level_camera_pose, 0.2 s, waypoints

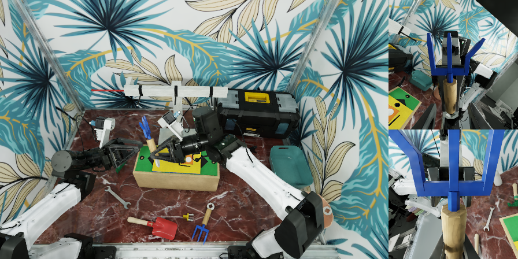R -109 544 336, -96 22 -15, 1 59 80, 20. L -161 526 347, 96 -22 15, -1 -60 -80, 43. Camera 896, 1 78 62, 100 -2 0
R473636334404522485501559580020 L460631337596478515499440420043

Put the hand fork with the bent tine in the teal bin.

R483641335405531490512562577000 L460632337596479516500440420044
